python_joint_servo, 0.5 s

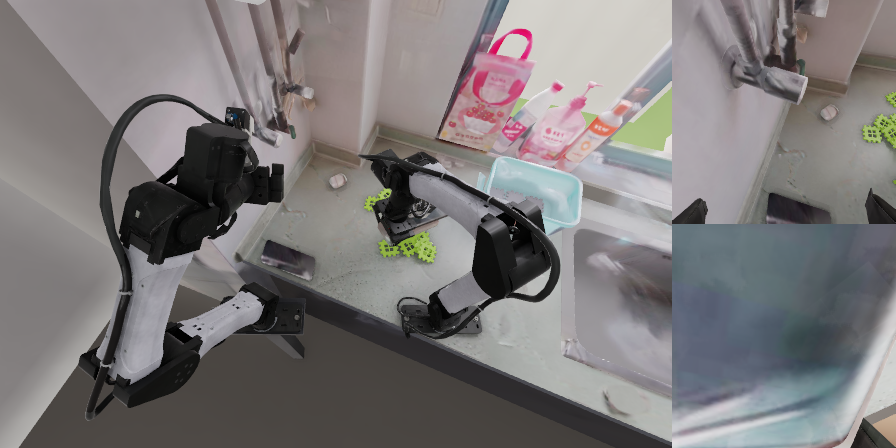R joints 29 85 63 -68 -5 95, 207 -97 99, -6 8 -99, -91 -41 2, 70. L joints -29 51 91 -79 -20 -12, 191 193 377, 81 -5 -59, -10 -99 -4, 92. Camera -175 29 828, 49 2 -87, 1 -100 -1
right.servo_j([0.503, 1.489, 1.095, -1.193, -0.092, 1.659])
right.gripper.move(0.070)
left.servo_j([-0.510, 0.895, 1.581, -1.374, -0.350, -0.214])
left.gripper.move(0.092)

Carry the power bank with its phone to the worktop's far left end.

right.servo_j([0.769, 1.844, 1.423, -1.218, -0.085, 1.123])
right.gripper.move(0.030)
